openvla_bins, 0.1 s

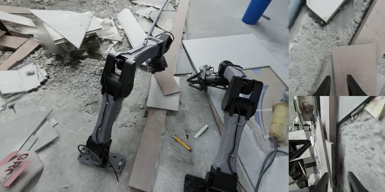R 259 -78 885, -85 1 53, 43 58 69, 35. L 67 -141 880, 6 27 96, 96 -29 3, 29. Camera 709, -1 -59 -80

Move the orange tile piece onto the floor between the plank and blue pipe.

128 128 128 128 128 128 95 128 128 128 128 128 128 81
